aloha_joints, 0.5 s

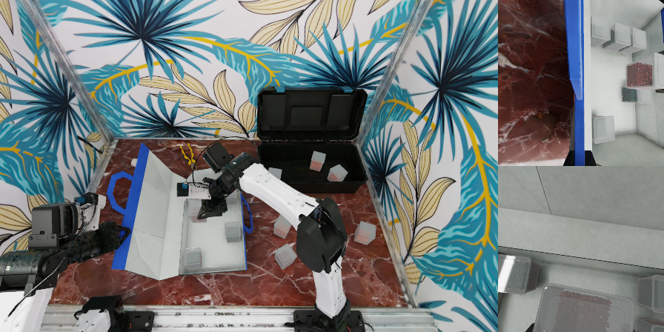R joints 44 112 103 -57 -30 -53, 280 75 182, -10 61 -78, 98 20 3, 53. L joints 3 39 59 -70 22 -18, 177 248 245, 60 -34 -73, 7 -88 47, 5. Camera -111 -66 884, 62 -1 -78, 0 -100 1
[0.060, 0.680, 1.023, -1.226, 0.390, -0.319, 0.05, 0.760, 1.957, 1.804, -0.987, -0.525, -0.918, 0.58]

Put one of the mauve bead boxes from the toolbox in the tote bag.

[0.060, 0.680, 1.023, -1.226, 0.390, -0.319, 0.00, 0.788, 1.988, 1.752, -0.961, -0.572, -0.946, 0.44]
